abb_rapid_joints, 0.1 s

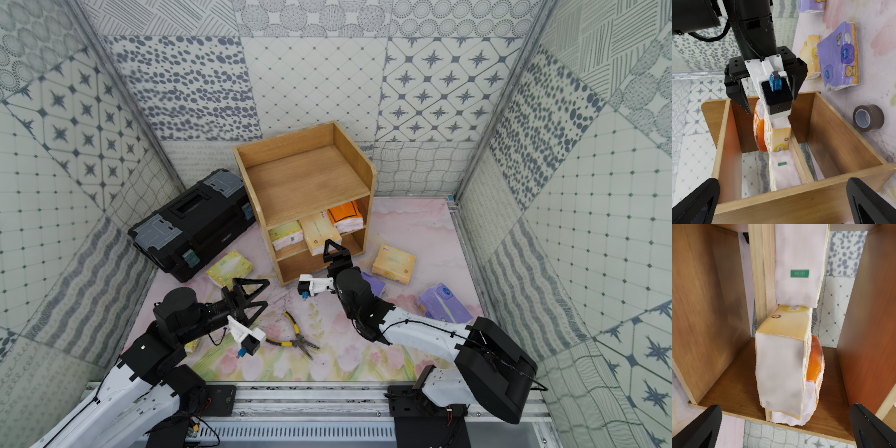R joints 50 77 35 30 30 -86, 322 -52 208, 92 34 -19, 17 10 98, 90. L joints -32 30 27 -12 21 98, 192 114 235, 56 -79 -25, -13 21 -97, 90. Camera -107 -65 881, 63 0 -78, 0 -100 0
T_ROB_R: MoveAbsJ [49.7,77.2,35.3,29.9,29.5,-86.5], vmax, fine, tool0;
T_ROB_R: g_MoveTo 89.5;
T_ROB_L: MoveAbsJ [-32.5,30.1,27.1,-12.3,21.5,97.5], vmax, fine, tool0;
T_ROB_L: g_MoveTo 90.2;

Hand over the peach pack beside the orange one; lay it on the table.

T_ROB_R: MoveAbsJ [51.2,81.0,33.8,39.8,35.5,-85.1], vmax, fine, tool0;
T_ROB_R: g_MoveTo 90.8;
T_ROB_L: g_MoveTo 90.8;
